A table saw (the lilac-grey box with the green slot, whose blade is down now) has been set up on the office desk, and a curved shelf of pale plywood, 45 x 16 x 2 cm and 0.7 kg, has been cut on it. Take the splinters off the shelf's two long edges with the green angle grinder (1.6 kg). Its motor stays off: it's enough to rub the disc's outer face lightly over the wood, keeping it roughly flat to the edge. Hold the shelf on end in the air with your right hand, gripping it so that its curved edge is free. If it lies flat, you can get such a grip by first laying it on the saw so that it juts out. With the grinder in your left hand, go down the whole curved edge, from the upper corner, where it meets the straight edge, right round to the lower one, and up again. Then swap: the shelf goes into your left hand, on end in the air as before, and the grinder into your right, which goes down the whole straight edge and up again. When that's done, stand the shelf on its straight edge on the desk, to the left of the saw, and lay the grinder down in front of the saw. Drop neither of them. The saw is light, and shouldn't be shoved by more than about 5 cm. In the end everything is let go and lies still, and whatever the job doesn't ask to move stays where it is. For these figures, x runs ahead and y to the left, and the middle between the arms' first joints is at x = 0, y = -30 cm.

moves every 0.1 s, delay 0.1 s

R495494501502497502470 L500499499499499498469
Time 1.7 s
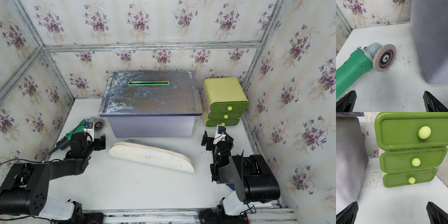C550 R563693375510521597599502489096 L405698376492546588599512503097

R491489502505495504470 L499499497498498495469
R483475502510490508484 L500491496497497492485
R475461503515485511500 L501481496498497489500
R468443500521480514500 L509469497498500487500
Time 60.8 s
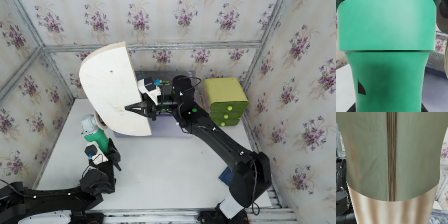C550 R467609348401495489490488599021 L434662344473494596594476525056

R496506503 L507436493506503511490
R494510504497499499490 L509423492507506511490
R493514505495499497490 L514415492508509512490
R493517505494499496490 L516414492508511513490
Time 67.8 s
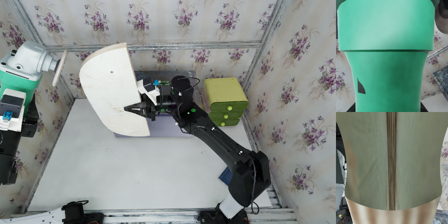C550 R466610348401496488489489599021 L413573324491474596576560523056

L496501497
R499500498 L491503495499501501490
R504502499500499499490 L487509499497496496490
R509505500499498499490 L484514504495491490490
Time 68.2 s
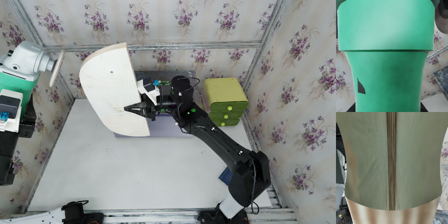C550 R466610348401496488489489599021 L411573323491474596577560523056

R528501499499497498490 L494530518494485478490
R545496497500497498490 L505546531493482468490
R556487488501497499490 L522566538492485469490
R558477475503497500490 L536582543490489475490
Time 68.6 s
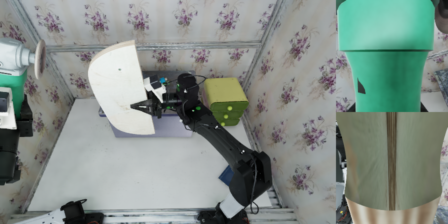C550 R473610352401496490490490599021 L405578326472481594585540534056

R550470461504495501490 L543591540487493487490
R542470455503494500490 L541592535486495495490
R534476458500495499490 L534591525486496501490
R530483465496498498490 L527588517486496504490
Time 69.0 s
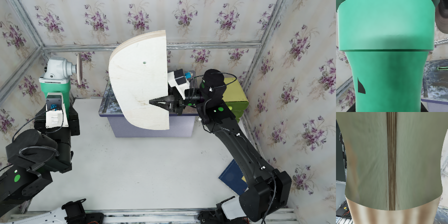C550 R489599344401494489491481598021 L421603340468496595589532531056

R526488474493500498490 L519580508487496505490
R523489478491502499490 L515571503489496505490
R518490482490503499490 L514565499490498507490
R515491484490504500490 L514561497490499509490
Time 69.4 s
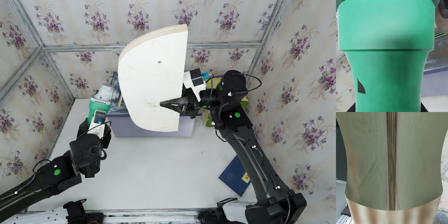C550 R497591335401494489491480597021 L437633347481514597589545510056

R511496491489505500490 L517556494490502511490
R508499497487506500490 L519551493490505512490
R505503504486507500490 L521548490490507511490
R502507510484508501490 L521545490490508511490
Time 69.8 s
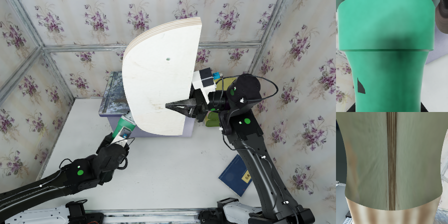C550 R501586329401492491492481598021 L452659345501538592581554477056

R500510516482509501490 L521547492488507510490
R499512520480510501490 L520550495485507510490
R498515521481509501490 L520553500481506508490
R497517521482508501490 L522554504478507507490
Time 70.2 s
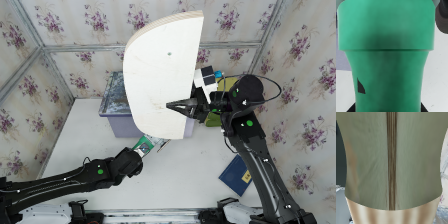C550 R501585329401491494495489599021 L467684338517568572567546442056

R497517518486507500490 L531541519478507499490
R498513514489506500490 L542525534481506492490
R499511512492505500490 L546503552492504485490
R499511511492505500490 L548490563503503482490
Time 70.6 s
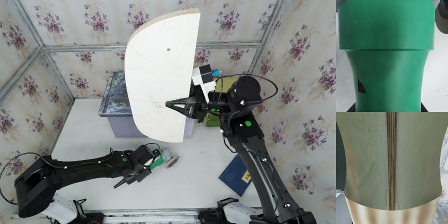C550 R501587331401490497497496600021 L476710336520592533561514422056

R499511511492505500490 L533487556512501487490
R499510510493504500490 L517491544516500494490
R499507506495503500490 L503494528516500500490
R500503502 L495497516514501505490
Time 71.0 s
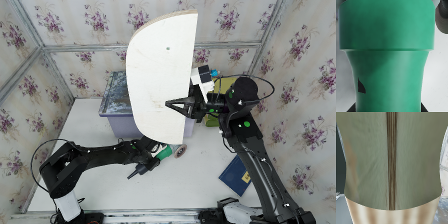C550 R501590334400490501501502600021 L486714348534590529565501424056

L493496513513501506490
R500498496 L491494513514501506490
R500497495 L479507503509501511540
R500498496 L467521493504502517540
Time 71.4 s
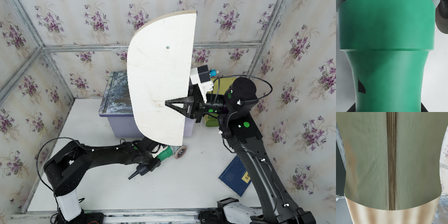C550 R501590335401490503503504600021 L487717348534590529564500424059

R500499497 L452536480497502525533
R500499498 L422569454484502541500
L403579438477502549500
R500499498 L393576429474502553500
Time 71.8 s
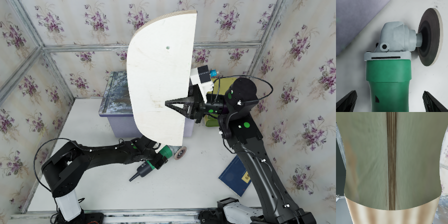C550 R501590334401490503503504600021 L492710353543583536564500423095

L392550427476503549500
L396523429479504544500
L410492442484502527500
L424473456487500513500
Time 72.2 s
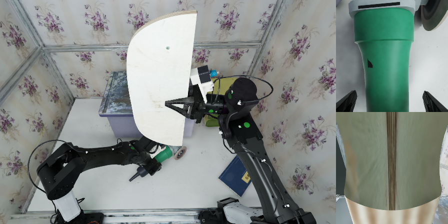C550 R501590334401490503502503600021 L484711345535590527564498423095

L432475471490498503500
L439486478490498499500
L445495481491499497500
L451500483493500495500
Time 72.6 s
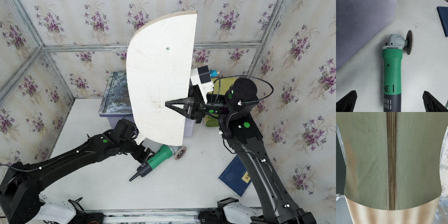C550 R501590333400490502502503600021 L478680349559572536564484425095

L453500483496501495500
L456501484498501495500
L459511483497500499500
L462523483495498502500
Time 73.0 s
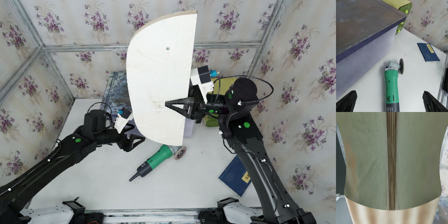C550 R501590333400490502502503600021 L470655352578544544557478421095

L468545485490497509500
L472561489485494513500
L478574492481493517500
L481581493478493519500
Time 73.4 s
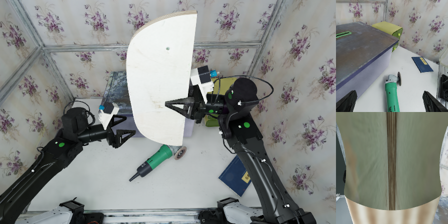C550 R501590333400490502502503600021 L464641350584527547552482417095

L482583494478492519500
L482583494478492520500
L482583495478491520500
L482584495477491520500
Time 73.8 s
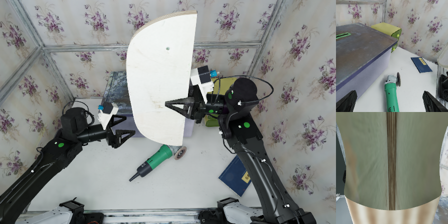C550 R501590333400490502502503600021 L464641350585527546551482416095

L482580495478491519500
L483570495479492517500
L485556495482492515500
L487541495485493512500
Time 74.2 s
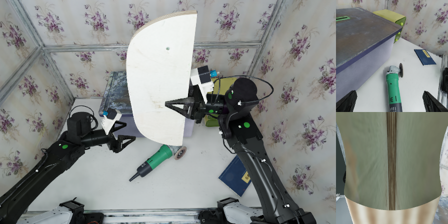C550 R501590333400490502502503600021 L463653350581537546555481419095

L489530494488495509500
L492523493489497506500
L495518492491498504500
L497513493492499502500
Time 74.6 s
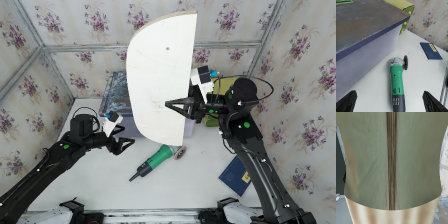C550 R501590333400490502502503600021 L460659350576545547560480423095

L498509495494500501500
L499503496497500500500
L501500498
hold
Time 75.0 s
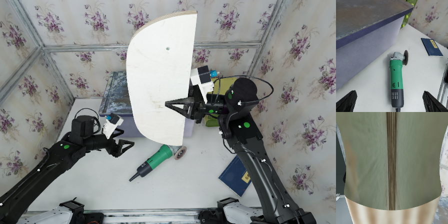C550 R501590333400490502502503600021 L459662348574550545561477424095

L501498500
L501498500
L501498500
L501498500
L501498500
L501498500
L501498500
hold
L503489502502501496470
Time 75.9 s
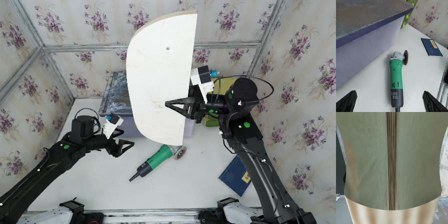C550 R501590333400490502502502600021 L459662349574550545561477425095

L505480504504501493470
L508459507508502487484
L510441509512503482500
L509418508517505477500
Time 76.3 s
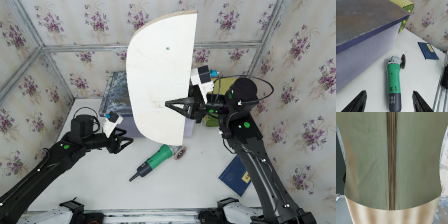C550 R501590333400490502502502600021 L461658349578544545559474423066

L508399506521506474500
L506390497524509474500
L504388488525511474500
L502393475525515477500
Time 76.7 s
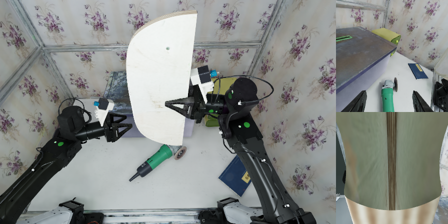C550 R501590333400490502502502600021 L464634352587516546549475416066

L500397466525518479500
L502405456524522483500
L503412448524525486500
L510436454518527491500
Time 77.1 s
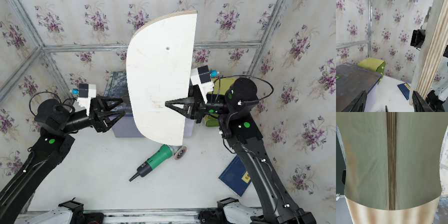C550 R501590334400490502502503600021 L465605343595488530528488405066

L516458463513527495500
L518482482504521499500
L516495495500514500500
L509498500498507500500
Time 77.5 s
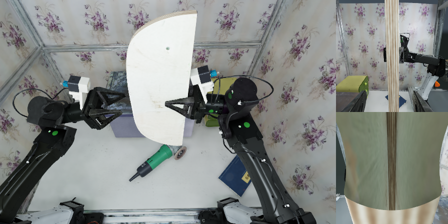C550 R501590334400490502502503600021 L469594334598480503503499400066

L503493499
L501491498
L500491500
L501492501
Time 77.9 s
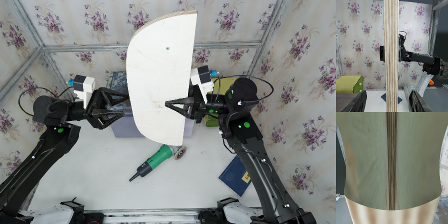C550 R501590334400490502502503600021 L471595334598481498498498400066

L501493502
L501494502
L501498504
L501500504
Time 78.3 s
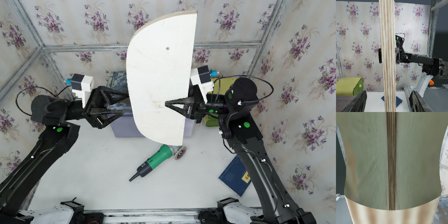C550 R501590334400490502502503600021 L471593333598480497497500400066

L500501504
L500500503
L500499502
hold
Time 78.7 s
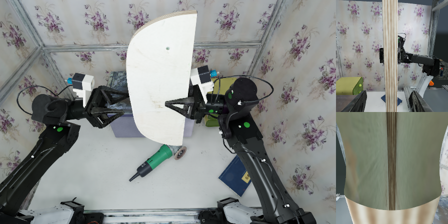C550 R501590334400490502502503600021 L471593334598480498498498400066

hold
hold
hold
hold
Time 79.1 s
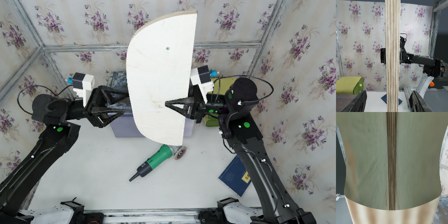C550 R501590334400490502502503600021 L471593334598480499499497400066

L505501502500498500500
L510502505500496500500
L523501504500495500500
L532499503500495501500
L537497501501496501500
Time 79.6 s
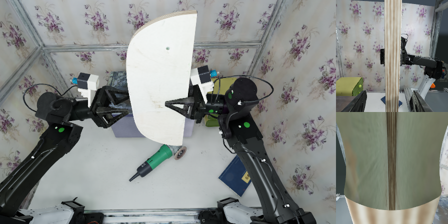C550 R501590334400490502502503600021 L476592333598480500499497400066

L536497504501497501500
L528498505500497501500
L522499504500498501500
L514499502501498500460
